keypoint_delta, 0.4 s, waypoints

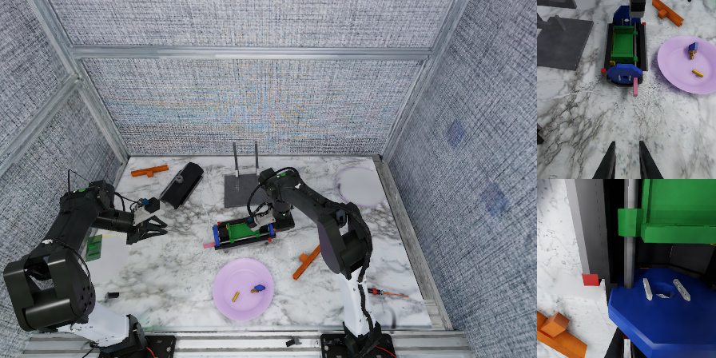R 45 825 477, 0 100 0, -23 0 97, 7. L -313 717 411, 72 66 19, 25 0 -97, 20. Camera 887, 0 76 65, 100 -1 0

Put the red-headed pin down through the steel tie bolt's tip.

R499500500506501486499501514 L487502505498505499484509515
